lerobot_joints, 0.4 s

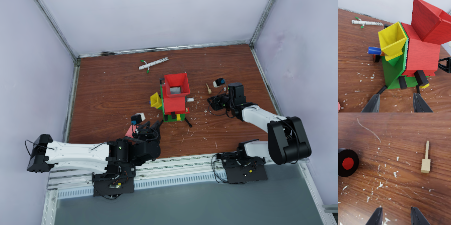R joints 9 71 25 1 -17 3, 304 -208 68, 63 38 -67, 31 -92 -23, 31. L joints -92 49 30 -27 -63 -65, 142 99 186, 88 -35 -32, -22 -90 37, 37. Camera -199 45 936, 46 -2 -89, -9 -100 -2
{"right_j1.pos": 8.9, "right_j2.pos": 70.6, "right_j3.pos": 25.4, "right_j4.pos": 1.2, "right_j5.pos": -16.6, "right_j6.pos": 3.0, "right_grip.pos": 35, "left_j1.pos": -91.6, "left_j2.pos": 49.0, "left_j3.pos": 30.1, "left_j4.pos": -26.5, "left_j5.pos": -62.8, "left_j6.pos": -64.8, "left_grip.pos": 43}

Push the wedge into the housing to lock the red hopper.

{"right_j1.pos": 15.6, "right_j2.pos": 80.2, "right_j3.pos": 19.6, "right_j4.pos": 25.1, "right_j5.pos": 4.8, "right_j6.pos": 6.2, "right_grip.pos": 41, "left_j1.pos": -91.5, "left_j2.pos": 48.2, "left_j3.pos": 29.2, "left_j4.pos": -24.8, "left_j5.pos": -62.5, "left_j6.pos": -63.7, "left_grip.pos": 43}
